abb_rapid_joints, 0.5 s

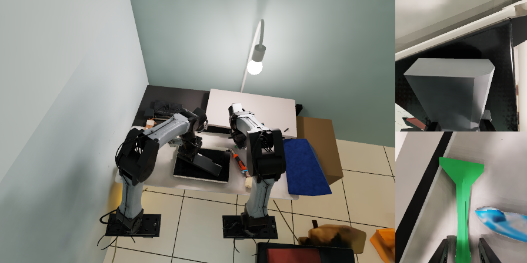R joints 7 111 72 -47 14 74, 362 -229 17, 9 -23 -97, -93 -37 0, 36. L joints -34 116 88 -67 13 -97, 277 -1 52, -19 -12 -97, 89 -45 -12, 42. Camera -121 -34 931, 51 2 -86, 2 -100 -1
T_ROB_R: MoveAbsJ [6.5,111.4,72.0,-46.8,14.0,74.3], vmax, fine, tool0;
T_ROB_R: g_MoveTo 36.4;
T_ROB_L: MoveAbsJ [-34.0,116.4,87.7,-66.7,12.6,-97.4], vmax, fine, tool0;
T_ROB_L: g_MoveTo 42.0;

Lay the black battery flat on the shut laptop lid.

T_ROB_R: g_MoveTo 35.6;
T_ROB_L: MoveAbsJ [-34.3,116.9,88.3,-67.0,12.9,-97.6], vmax, fine, tool0;
T_ROB_L: g_MoveTo 0.0;
